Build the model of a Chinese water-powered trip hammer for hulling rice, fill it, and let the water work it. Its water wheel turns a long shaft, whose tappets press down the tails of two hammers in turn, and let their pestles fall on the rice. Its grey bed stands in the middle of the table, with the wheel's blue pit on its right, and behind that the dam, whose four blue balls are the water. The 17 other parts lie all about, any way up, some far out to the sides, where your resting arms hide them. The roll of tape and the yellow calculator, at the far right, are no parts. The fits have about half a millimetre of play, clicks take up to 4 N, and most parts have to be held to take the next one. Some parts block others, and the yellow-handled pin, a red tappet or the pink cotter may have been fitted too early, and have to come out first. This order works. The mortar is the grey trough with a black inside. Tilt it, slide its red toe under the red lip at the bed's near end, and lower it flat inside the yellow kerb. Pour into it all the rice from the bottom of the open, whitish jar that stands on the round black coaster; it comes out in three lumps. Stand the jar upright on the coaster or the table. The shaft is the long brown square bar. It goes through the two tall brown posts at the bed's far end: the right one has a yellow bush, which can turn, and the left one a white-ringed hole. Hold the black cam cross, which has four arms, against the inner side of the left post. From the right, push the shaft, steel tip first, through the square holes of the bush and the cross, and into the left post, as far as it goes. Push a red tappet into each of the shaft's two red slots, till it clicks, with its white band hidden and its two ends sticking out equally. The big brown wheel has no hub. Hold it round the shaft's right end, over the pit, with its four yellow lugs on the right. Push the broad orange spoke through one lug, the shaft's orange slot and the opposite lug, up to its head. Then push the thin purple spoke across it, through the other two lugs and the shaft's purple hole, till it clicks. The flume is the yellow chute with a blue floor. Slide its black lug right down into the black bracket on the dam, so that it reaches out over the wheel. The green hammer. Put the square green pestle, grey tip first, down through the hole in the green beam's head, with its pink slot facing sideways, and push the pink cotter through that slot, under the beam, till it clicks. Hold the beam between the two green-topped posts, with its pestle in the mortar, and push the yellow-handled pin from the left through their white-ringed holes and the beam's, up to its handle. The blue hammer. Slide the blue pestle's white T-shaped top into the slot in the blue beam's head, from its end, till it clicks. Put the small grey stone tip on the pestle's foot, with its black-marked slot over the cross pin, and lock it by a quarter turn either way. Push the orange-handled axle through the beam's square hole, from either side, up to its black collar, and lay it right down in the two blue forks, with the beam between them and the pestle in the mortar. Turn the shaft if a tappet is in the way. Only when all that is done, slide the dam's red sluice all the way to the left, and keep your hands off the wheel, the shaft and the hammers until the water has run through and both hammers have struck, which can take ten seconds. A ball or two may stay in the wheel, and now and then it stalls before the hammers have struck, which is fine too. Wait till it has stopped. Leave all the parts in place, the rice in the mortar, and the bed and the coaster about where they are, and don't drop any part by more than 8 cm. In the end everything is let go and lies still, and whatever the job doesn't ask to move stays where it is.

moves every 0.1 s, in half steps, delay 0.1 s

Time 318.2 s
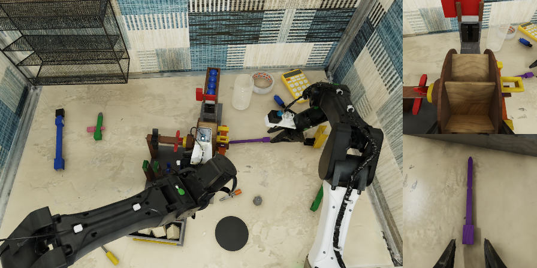C561 R555701358431573496493499600034 L501671330510557582599501488059

R494518500499502497500
R491520495
R489518494496500499500
R493516495
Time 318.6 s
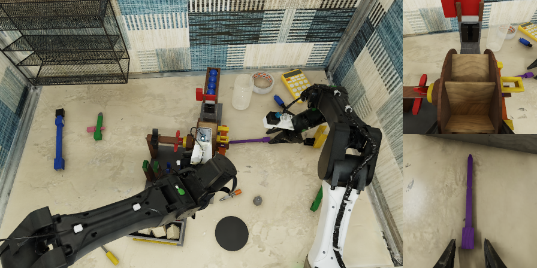C561 R555703358431573496493499600034 L501671330510557582599501488059

R496512499
R498510499
R498510499
R498510499
R498512499
R498510499
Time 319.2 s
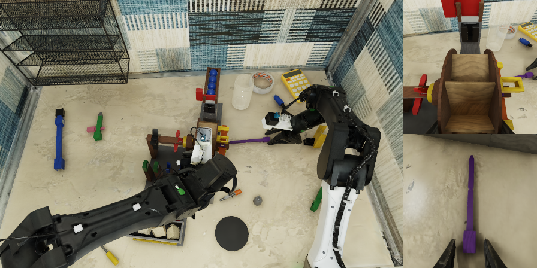C561 R554703358431573496493500600034 L501671330510557582599501488059

R499510497
R501510496
R501508496
R503504499
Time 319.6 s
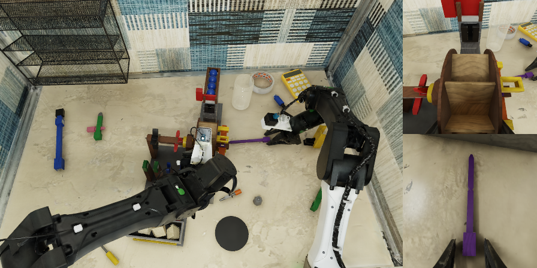C561 R553704358431573496494500600034 L501671330510557582599501488059

hold
R504504500
R506506500
R504506500
R504504500
R502502501500500500465
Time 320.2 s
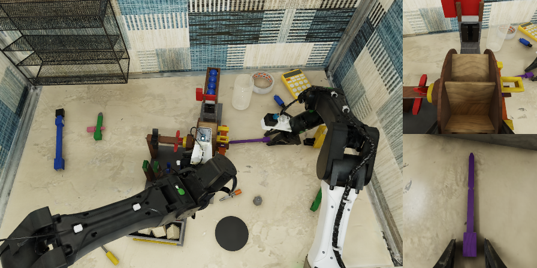C561 R554705358432573495494500600034 L501671330510557582599501488059

R504502501500500500465
R502502501500500500487
R502500501501500498488
R502500501501500498488
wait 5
R500468496498502499490
R499434491494502500490
R491410490485516501490
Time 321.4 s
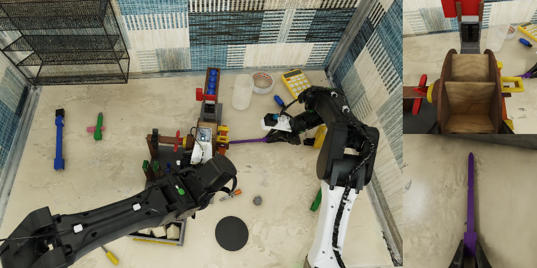C561 R554704357432573495494501600013 L501671330510557582599501488059

R484388492479530505490
R477390487474540507490
R473392488471544509490
R468404482468546512490
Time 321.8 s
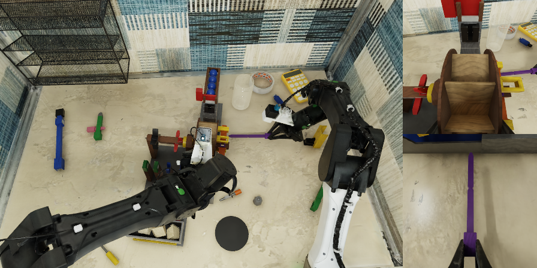C561 R554696357432574496507512599013 L501671330510557582599501488059

R465414480465546513490
R465418480465548515490
R466416483467548513490
R465412485469548514490
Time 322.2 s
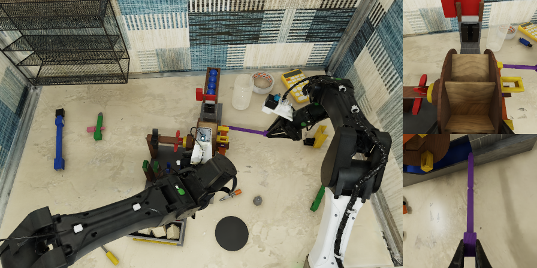C561 R551688354431572497528530591013 L501671330510557582599501488059

R466410489474548514490
R466412494474548514490
R466414494474548514490
R466416494474548514490
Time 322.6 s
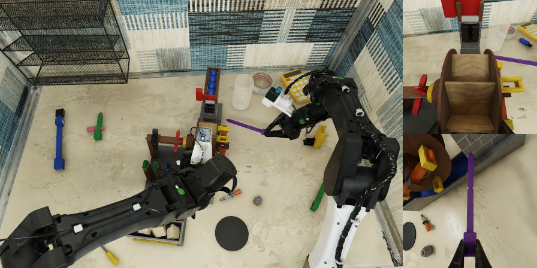C561 R547681351430571501547545576013 L501671330510557582599501488059

R467418492474548514490
R467416490475546514490
R467416492475546514490
R467416490475546514490
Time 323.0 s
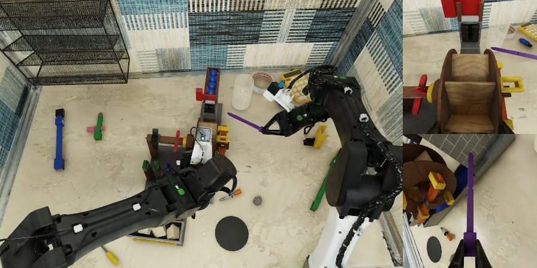C561 R544674349430571505561558554013 L501671330510557582599501488059

R467416490475546514490
R467418490475546514490
R469418491476548513490
R470420489476546513490
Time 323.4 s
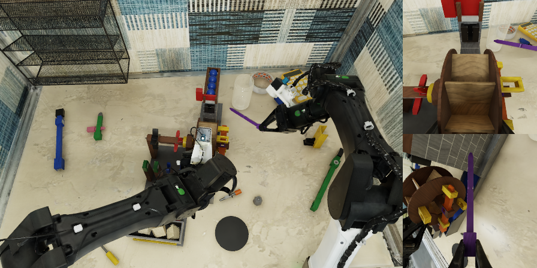C561 R541666347430571509570566528013 L501671330510557582599501488059

R471420487474546512490
R473422488474546512490
R475424487475546510490
R477426487476546508490
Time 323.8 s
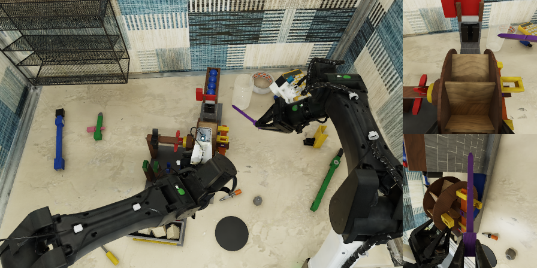C561 R537659345430570513571571500013 L501671330510557582599501488059

R478426485476546508490
R478424485476546508490
R477422487476546508490
R479420488476548506490
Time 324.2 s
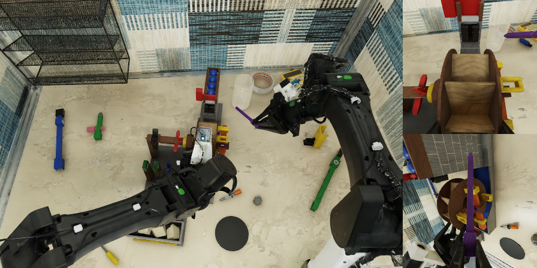C561 R534653343432572515566569471013 L501671330510557582599501488059

R480416486478548507490
R480416484478548507490
R481414482478546507490
R481416482476546506490
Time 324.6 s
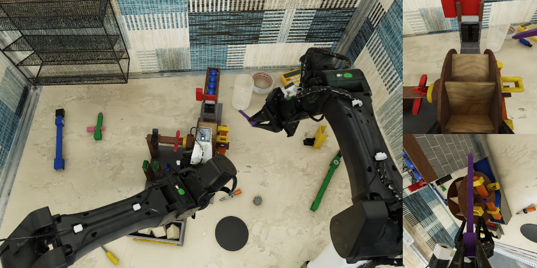C561 R531646340435574517556562446013 L501671330510557582599501488059

R482418480476546506490
R484424479476546506490
R487430476475546505490
R487436478478542507490
